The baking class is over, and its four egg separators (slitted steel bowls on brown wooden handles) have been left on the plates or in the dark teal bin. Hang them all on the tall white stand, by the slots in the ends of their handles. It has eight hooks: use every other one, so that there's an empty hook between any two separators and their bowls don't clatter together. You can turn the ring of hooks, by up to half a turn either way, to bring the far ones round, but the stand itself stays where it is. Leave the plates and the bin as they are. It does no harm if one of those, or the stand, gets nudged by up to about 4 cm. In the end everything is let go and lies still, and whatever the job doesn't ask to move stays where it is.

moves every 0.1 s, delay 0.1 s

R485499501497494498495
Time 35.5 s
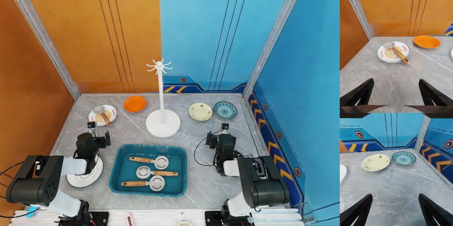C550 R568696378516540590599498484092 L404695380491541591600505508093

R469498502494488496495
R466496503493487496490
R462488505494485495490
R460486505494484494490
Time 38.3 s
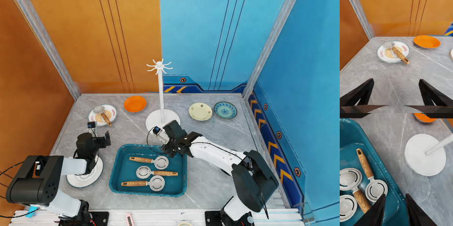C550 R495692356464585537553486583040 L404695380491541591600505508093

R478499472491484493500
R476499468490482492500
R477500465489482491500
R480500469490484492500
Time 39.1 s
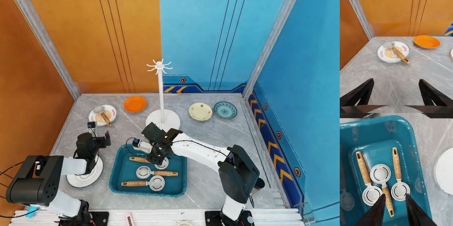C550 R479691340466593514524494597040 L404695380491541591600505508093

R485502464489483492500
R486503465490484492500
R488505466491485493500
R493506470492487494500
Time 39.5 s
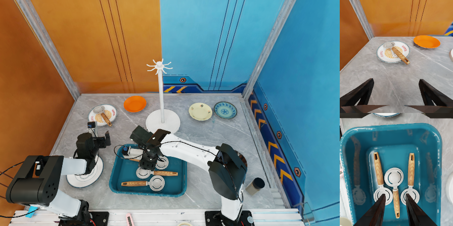C550 R471691331470596502507501600040 L404695380491541591600505508093

R496506476492490494500
R497505480493492495500
R497504483494493496500
R498503484495493496500
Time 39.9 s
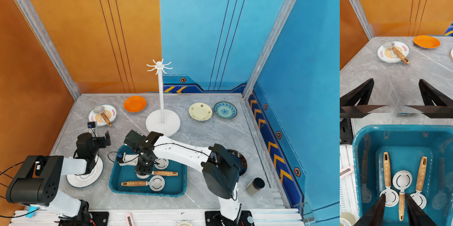C550 R468693326474596496500505600040 L404695380491541591600505508093

R498503485495493496500
R498503485495494496500
R499503485495494497500
R501503486495495497500
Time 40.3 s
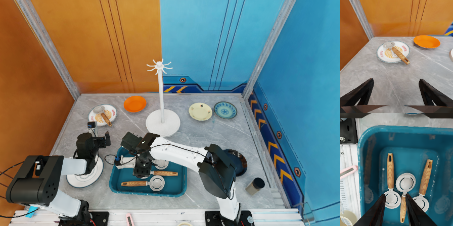C550 R467694324475597493496506600040 L404695380491541591600505508093

R502501489496496497500
R502501491496497497500
R503500492497497497500
R503500492497497497500
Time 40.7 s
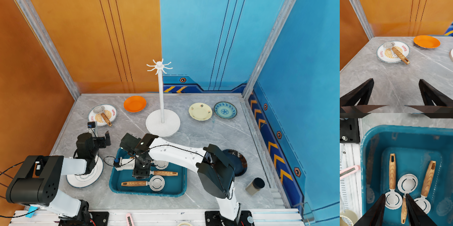C550 R466695323476597492495507600040 L404695380491541591600505508093

R503500492497497497500
R503500493497498498500
R502501495498499499500
R502501497
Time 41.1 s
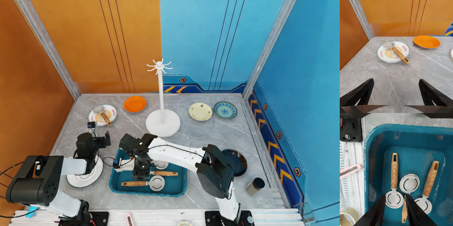C550 R467694321477597489493509599040 L404695380491541591600505508093

hold
hold
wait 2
R495514498499501497500
R490526496498502494500
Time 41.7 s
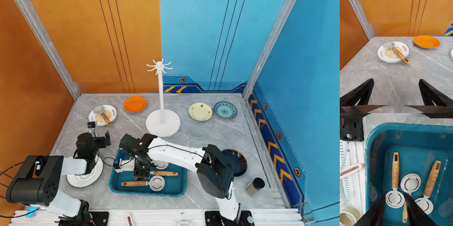C550 R467695321478597489493510599040 L404695380491541591600505508093

R486534495498503493500
R487526498499504495500
R490518502501505498500
R490512506503504501500
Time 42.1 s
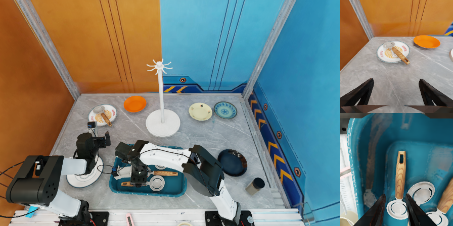C550 R465706317487598484493515599040 L404695380491541591600505508093

R490512508503504501500
R492515506503503500500
R495514505502503499500
R497512505503503500500
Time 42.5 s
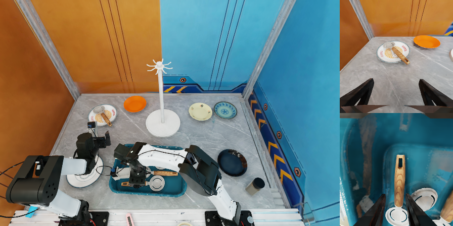C550 R463709317486598484494515599040 L404695380491541591600505508093

R498511505503503500500
R499512505503503499500
R500514505502502499500
R501515504502502499500
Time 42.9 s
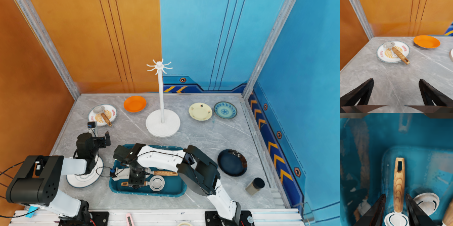C550 R461711318484598485495514599040 L404695380491541591600505508093

R502513504502502498500
R502509504502502498500
R501507505502502499500
R501505505502502499500
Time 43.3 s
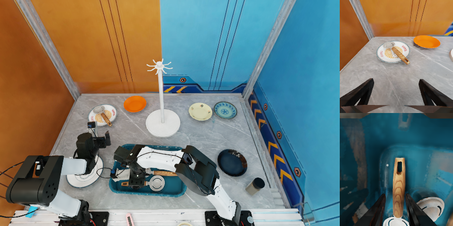C550 R462713317485598485495515599040 L404695380491541591600505508093

R501505504502502499500
R502505504502502499500
R502505504502502499500
R502505503
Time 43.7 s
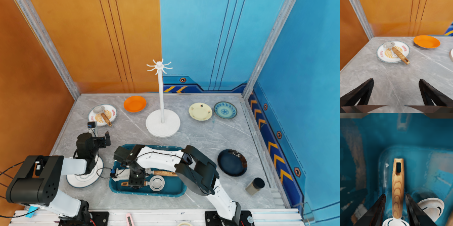C550 R461713318485598486495513599040 L404695380491541591600505508093

R502503502
R501501501
hold
hold
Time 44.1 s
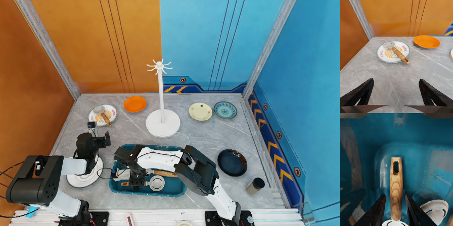C550 R462714319485598487496513599040 L404695380491541591600505508093

hold
R500500500500500500495
R500499500500500500495
R500499500500500500490
R500499500500500500490
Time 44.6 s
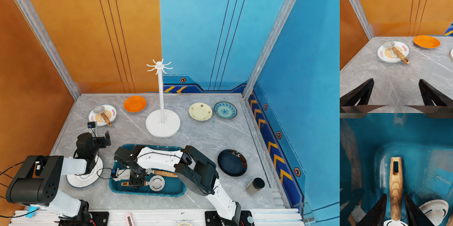C550 R462714319485598487497513599032 L404695380491541591600505508093

R500499500500500500490
R500500500500500500490
R500500500500500500490
R500500500500500500490
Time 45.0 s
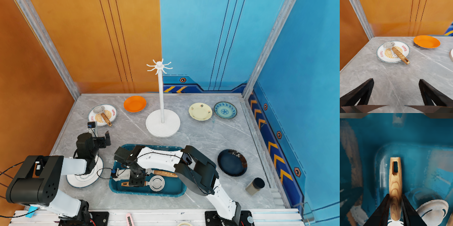C550 R462714319485598487497513599023 L404695380491541591600505508093

R500499500500500500495
R500500500500500500495
R501488500500500500495
R501476501500500500505
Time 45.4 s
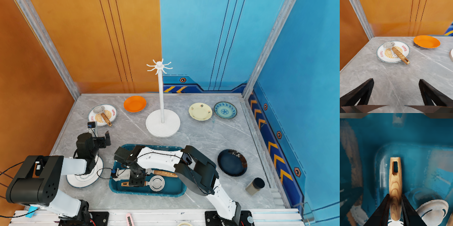C550 R462714319485598487497513599023 L404695380491541591600505508093

R502457502
R501439504
R501433518505505509500
R507434530508509514500
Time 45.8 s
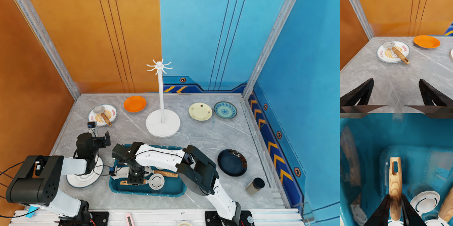C550 R461705319486598487497513599023 L404695380491541591600505508093

R511440541511513518500
R511448547513515520500
R506456547514515522500
R502458546515515523500
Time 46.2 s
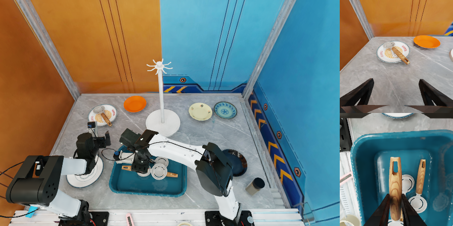C550 R467692331471596499510504599023 L404695380491541591600505508093

R500455547517515525500
R499450549518515527500
R500446549519515528500
R500444550520515528500
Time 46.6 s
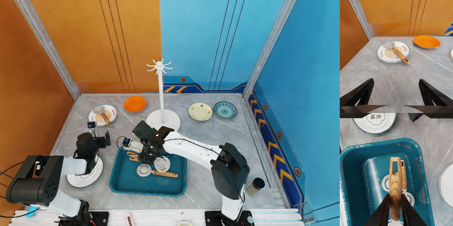C550 R471685342456589514525496597023 L404695380491541591600505508093

R502442549521515528500
R504440549521515528500
R507437548522515529500
R509433548523515529500
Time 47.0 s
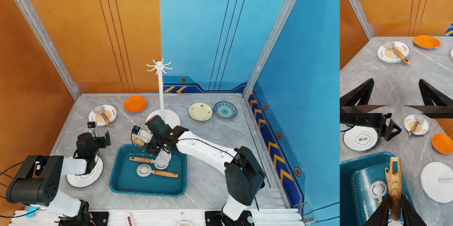C550 R475678354445577533540490591023 L404695380491541591600505508093

R512430546524515529500
R513427544524515530500
R517425542525515530500
R510434531521510524500
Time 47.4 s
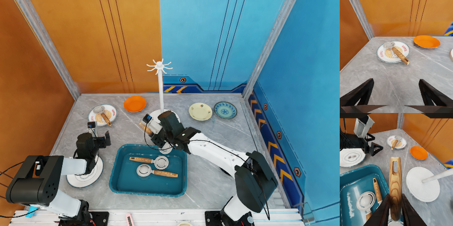C550 R482669365438560551556487582023 L404695380491541591600505508093

R513432530522510524500
R517429530523511525500
R526426531525513527500
R520431524522511523500
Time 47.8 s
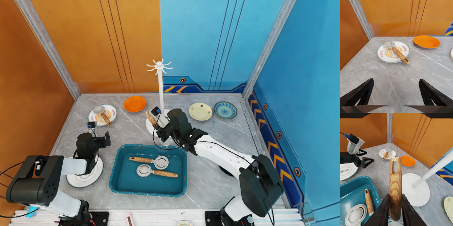C550 R488662372437545563566488574023 L404695380491541591600505508093

R522426522524511524500
R526423522525511525500
R523432517522509521500
R528428517523510523500
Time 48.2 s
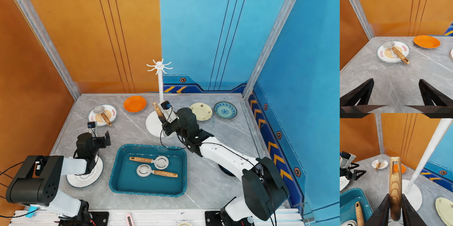C550 R495655379439530574575490566023 L404695380491541591600505508093

R531424515525511524500
R526431511523509521500
R529426514524510522500
R530421515526511524500
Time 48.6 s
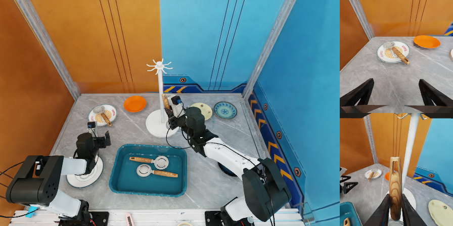C550 R501648383443515581581494558023 L404695380491541591600505508093

R526429511523509520500
R517442508519507516500
R506457504515503511500
R500463504512502508500
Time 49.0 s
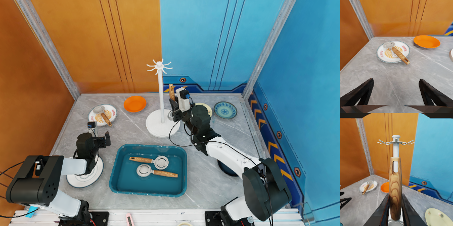C550 R505639387448500585585498552023 L404695380491541591600505508093

R498465505512502507500
R497462505512502507500
R499457503513502508500
R500454500514501508500
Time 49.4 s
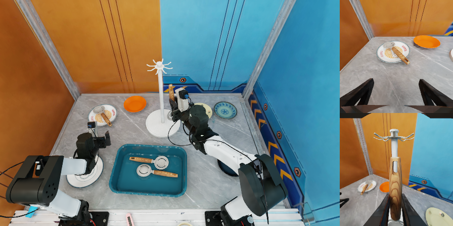C550 R505642389449502586586498551023 L404695380491541591600505508093

R501453498514501508500
R501454498513501508500
R501455498513501508500
R501455498513501508500
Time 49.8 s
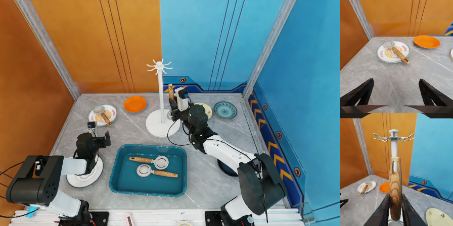C550 R505640390450501586586498550023 L404695380491541591600505508093

R501459498512501507500
R502469497510500505500
R502480497507500504500
R501488497504500502500
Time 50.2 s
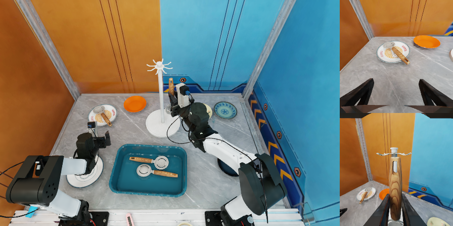C550 R505632390450490586587498550023 L404695380491541591600505508093

R501494498
R501497498
R501499499
hold
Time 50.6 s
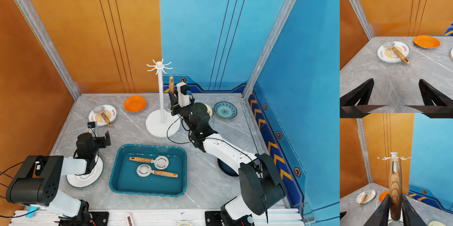C550 R505631389450488586587498550023 L404695380491541591600505508093

hold
hold
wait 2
R500502500
R500502500
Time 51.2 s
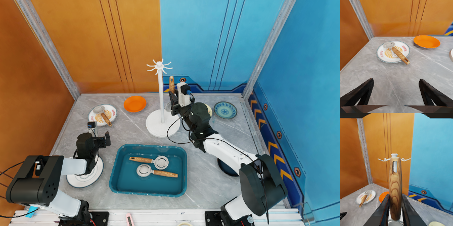C550 R505630389450487586587498550023 L404695380491541591600505508093

R500502500
R500502500
R500502500
R500502500
R500502500
R500503500
R497499504 L515498502496506503495
R493495508 L530497503492512506495
R490492512 L543494504489518509490
R488492515 L547491503488520511490
R486504519 L546495498487521512490
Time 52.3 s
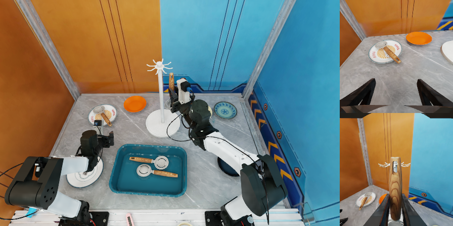C550 R504623390450484585587498550023 L415693382501547588599511494081

R486516522496500498500 L545501492485521512490
R489519518496501498500 L544503487484521513490
R492518512496501498500 L544501485484522513490
R495512508 L543498483485522512490
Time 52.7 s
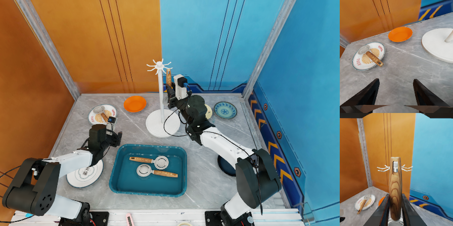C550 R501625394450486586587498550023 L430692382513559580594519471067

R495509506 L541498481485522512490
R496509506 L540499477485522512490
R496509506 L540499474485522512490
R496509506 L538499471485522512490
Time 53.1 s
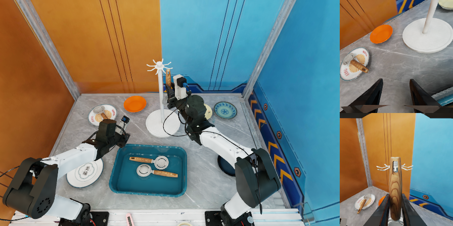C550 R501625394451486586587498550023 L445690378523570568583523449052

R497508504 L537500470485522513490
R499504502 L534502467484522513492
L533505466484523514500
L530507463483523514500
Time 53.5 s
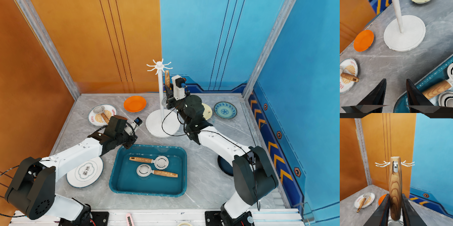C550 R500627396451488586587499549023 L459687372529579555567525429041

L529507461483523514500
L528505459483523514500
L527504457484523514500
L524504455484523514500
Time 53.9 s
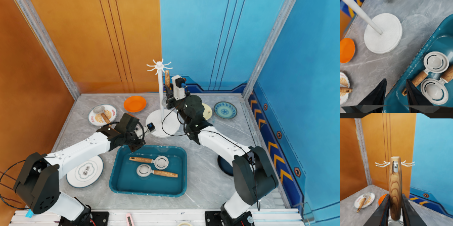C550 R500627396451488586587499549023 L471687364531587538546521414041

L522505454484523514500
L520505453483523514500
L519504453483523514500
L516505453484522514500
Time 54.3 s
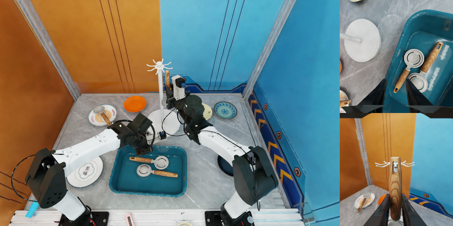C550 R500627396451488586587499549023 L482686353528594521522515404041

L511505456486519513500
L506506460487516512500
L503507466488513510500
L501508472490511509500
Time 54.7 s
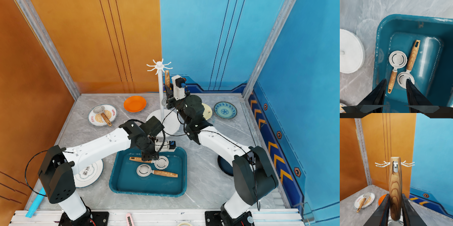C550 R500627396451488586587498549023 L489687343522597508505507400041

L499508476491509508500
L499507479492508507500
L499506481493507506500
L499505482493506506500
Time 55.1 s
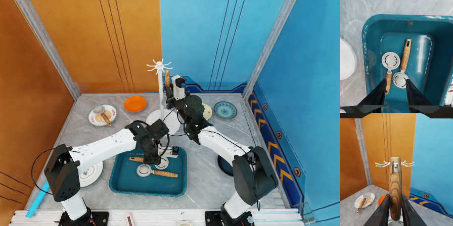C550 R500627396451488586587498549023 L491689339519598503497503400041

L499505482494506506500
L499505483494506506500
L498505485494505505500
L496504487494504505500
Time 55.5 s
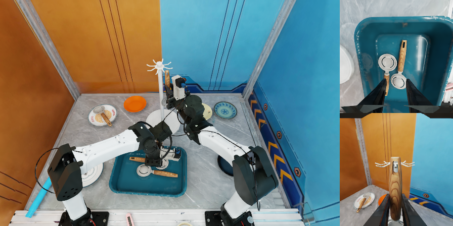C550 R500627396451488586587498549023 L493690337517599500493502400041

L495503489495502504500
L495502490495502504500
L495502490495502504500
L495502490495502504500
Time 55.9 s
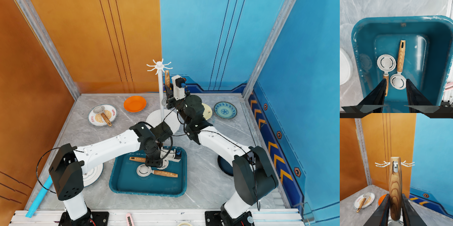C550 R500627396451488586587498549023 L493690336517599499492501400041

L495503491496502503500
L496502494497501502500
L497502496
L498501498
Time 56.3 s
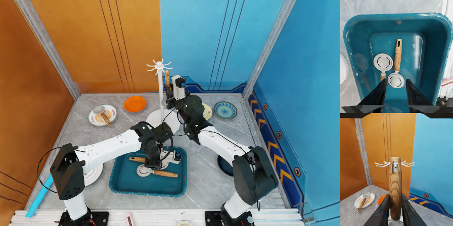C550 R500627396451488586587498549023 L492690334514599495490497401041

hold
hold
hold
R498500502 L503516501496502497500
R497500504 L507530501491503494500
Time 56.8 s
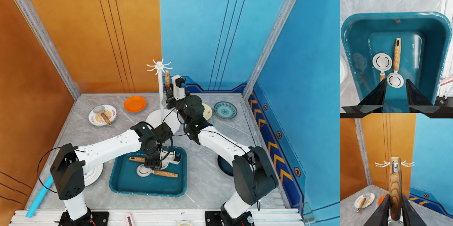C550 R500627396451488586587498549023 L492691334515599494490496401041

R497500505 L507533502490503493500
R496504506 L508535503490503493500
R496509508 L509529504492503491500
R496511508 L510525503494503491500
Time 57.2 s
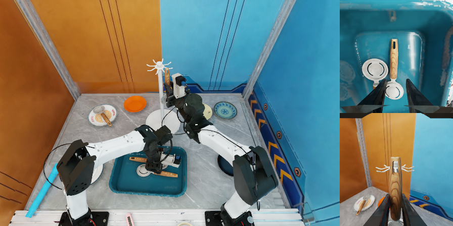C550 R500624396451486586587498549023 L494702333518597483486485402041

R496511507 L508524502496502493500
R497512505 L507520502498501495500
R497512505 L506516502499500496500
R497512505 L505514503500500497500
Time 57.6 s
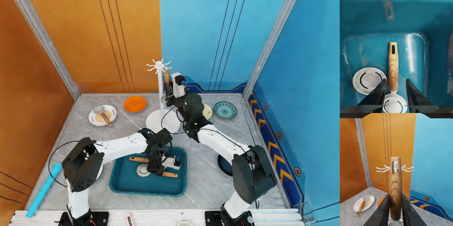C550 R500624397451486586587498549023 L495708333521595479483482403041

R497512505 L503511502
R498511504 L502511501
R498508503 L502512501
R500504501 L502513500
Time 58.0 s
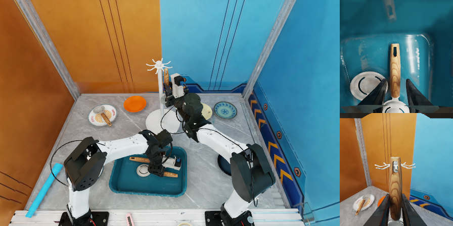C550 R499627398451487586587498549023 L496711333522595479483483403041

R500502500 L501513500
L500510500
L500506501
L500504501
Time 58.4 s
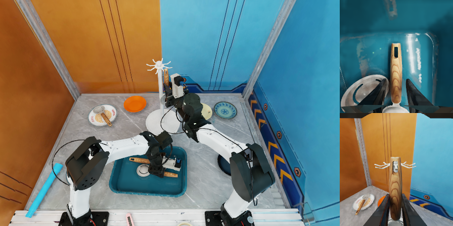C550 R499627398451487586587498549023 L496713333523595479483483403041

L500504500
L500504500
L500504500
L499504500
